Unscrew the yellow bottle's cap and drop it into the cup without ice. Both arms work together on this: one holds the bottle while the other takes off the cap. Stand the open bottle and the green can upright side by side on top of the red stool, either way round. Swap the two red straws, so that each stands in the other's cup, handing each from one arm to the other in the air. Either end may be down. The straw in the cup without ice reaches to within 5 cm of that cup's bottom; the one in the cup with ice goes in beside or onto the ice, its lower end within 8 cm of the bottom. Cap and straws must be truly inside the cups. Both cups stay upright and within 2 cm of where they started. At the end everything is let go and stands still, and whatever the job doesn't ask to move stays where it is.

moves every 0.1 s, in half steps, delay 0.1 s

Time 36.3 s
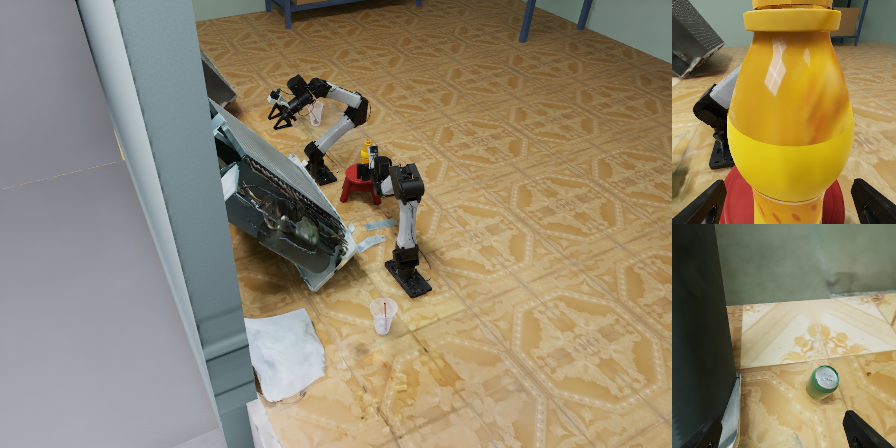C540 R427786766419553476471499596088 L532812728475513596597500525090

R435608572496540505500 L480450374492486497500
R435624544495524507500 L449462364483476494489
R432626524497512509500 L424478357476468491489
R430620504498500512500 L421492350469464486486
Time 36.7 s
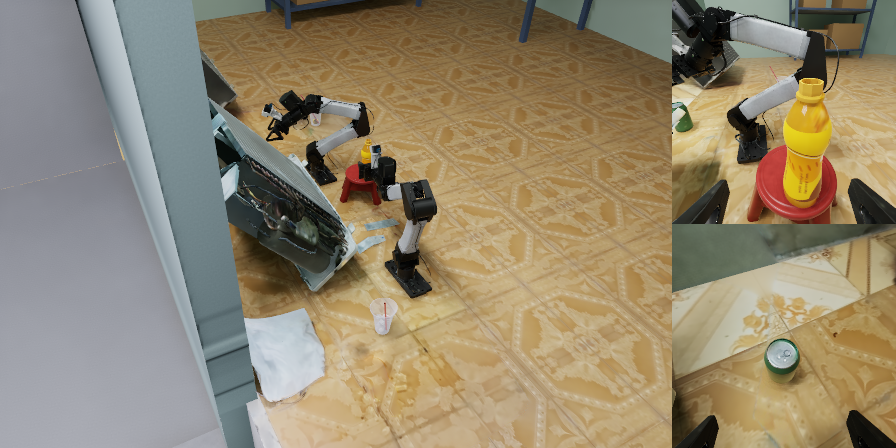C540 R420812780421561500499499600092 L529796708468508594595500532083

R427608495496496516500 L431504345464462483492
R433570491496494518500 L447504340463462478488
R440542489497494520500 L461492339464462476491
R453498489496494524500 L472482332468458476487
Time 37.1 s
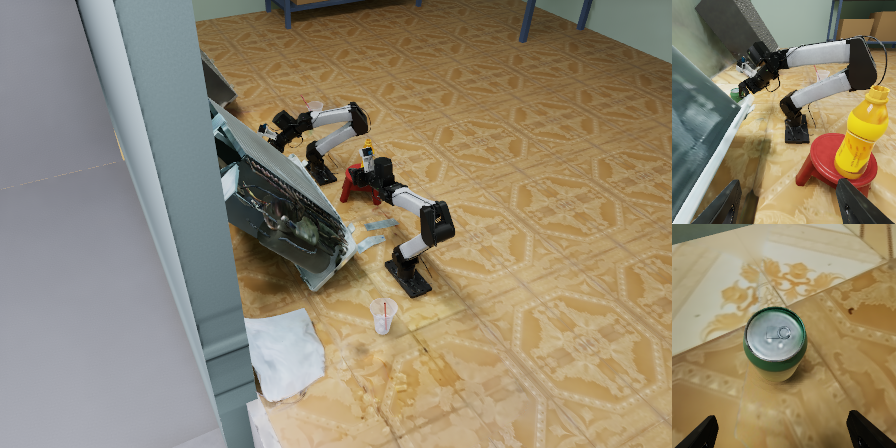C540 R414835781425566502502498600092 L517788684449516585586500552067

R463480491496492524500 L479486329469456474491
R474476490495492519500 L487496325470450470489
R481484489496492516500 L492502325471446468493
R485490488496492511500 L500504323476440468490
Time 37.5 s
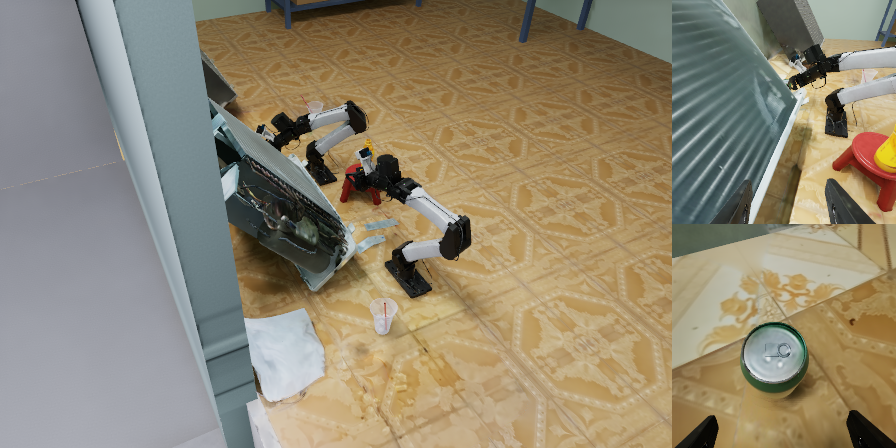C540 R410835782421561502502499600092 L511776656430523567569500572052

R490494488497492509500 L504506319480432467493
R491494490497492508500 L512510321486426469493
R494496494498496506500 L517512325491422471500
R495496496 L523518336496422475500
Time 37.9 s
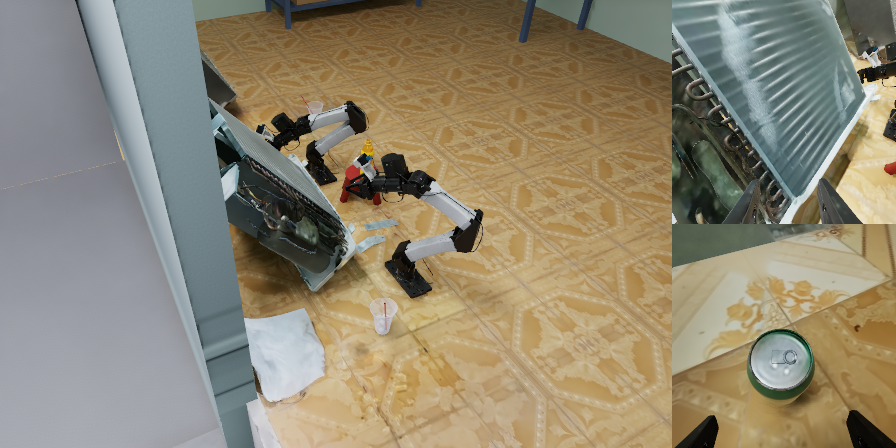C540 R409834780419559500499500600092 L508771627412533533535500594041

L527518344499422478500
L535522357502424484500
L539520365504426489500
L545530370506426489500
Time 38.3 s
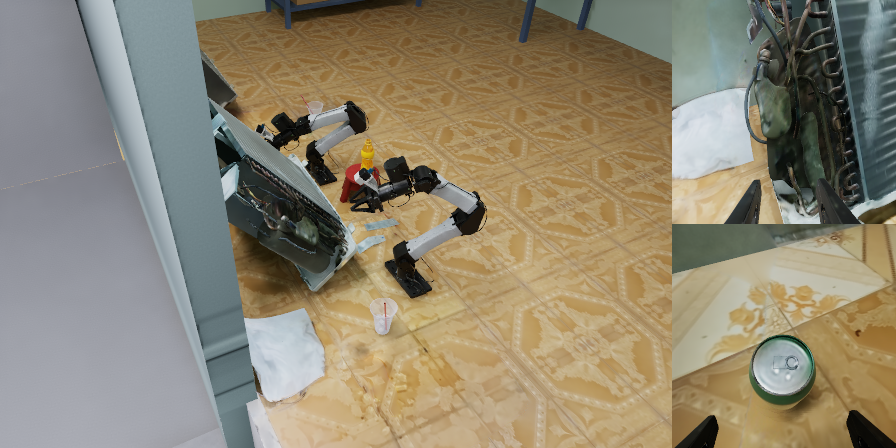C540 R408833780418557499499500600092 L510772599409540487486500599041

L550536369506424489500
L557558372509428488500
L560574371511428487500
L564588370513430488500
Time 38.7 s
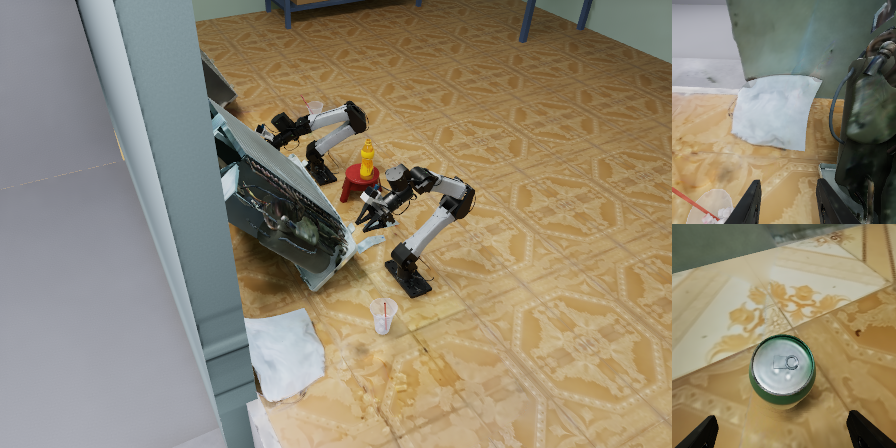C540 R408833780418557499499500600092 L518777575426544449443500582041

L560592381512438491500
L557602385514446492500
L556610386516450491500
L553606396515458493500
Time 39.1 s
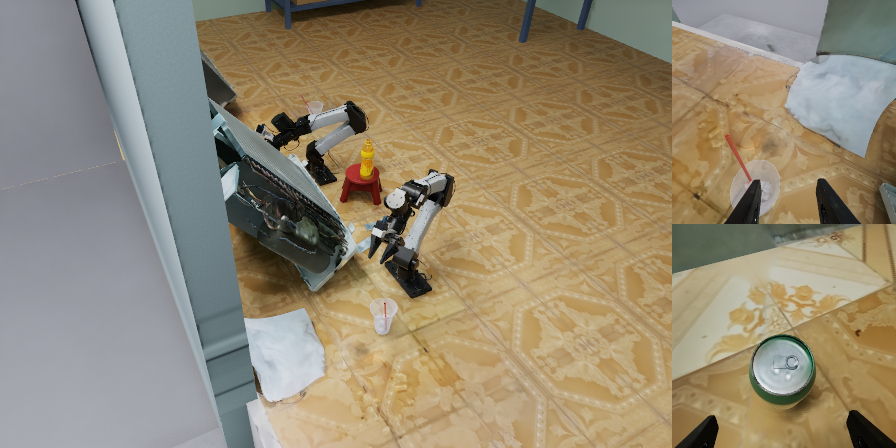C540 R408833780418557499499500600092 L530794555454554430416500554041

L547600406512464496500
L537572428507474498500
L528546446502482501500
L515514469497490501500
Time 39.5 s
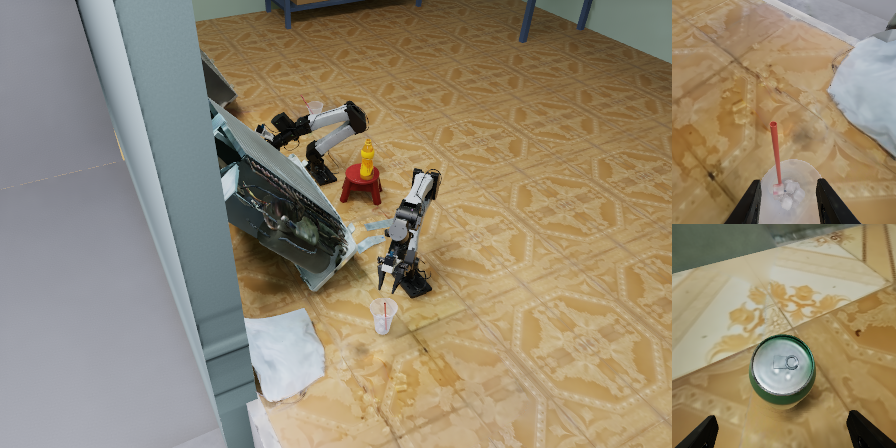C540 R408833780418557499499500600092 L538812541472564428407500536041

L508502484497496503500
L501498496
L503502499
L503506503
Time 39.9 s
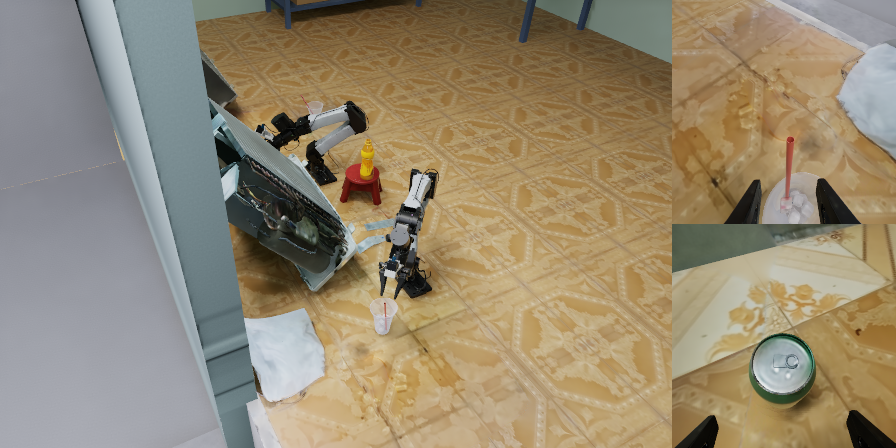C540 R408834780418558499499500600092 L539812538474562426406500533041

L502508505
L501508504
L500508506
L501506504
